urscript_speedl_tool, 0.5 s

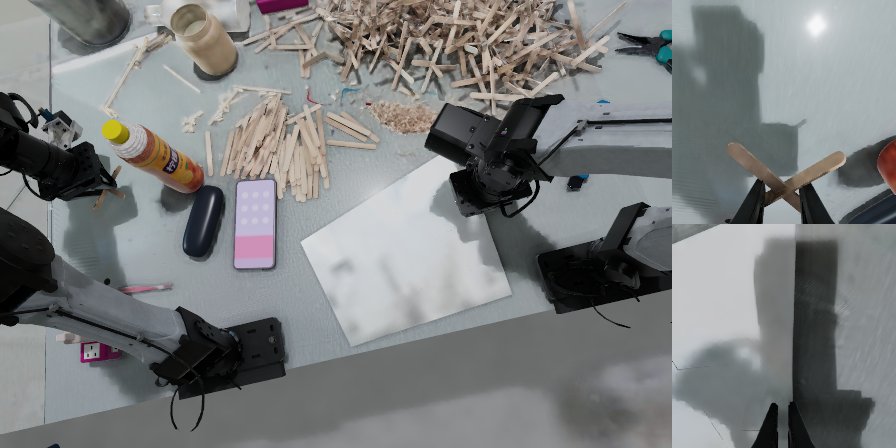R 122 691 176, -4 100 -3, 97 5 25, 8. L -532 648 221, 4 100 -2, 93 -3 37, 26. Camera 705, -16 97 20, 99 16 0

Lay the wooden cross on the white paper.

speedl(in_tool([0.002, 0.000, -0.003, 0.12, -0.01, 0.00]), a=5) # right
rq_move(251) # right
speedl(in_tool([-0.147, 0.111, -0.180, 0.16, 0.20, 0.99]), a=5) # left
rq_move(204) # left
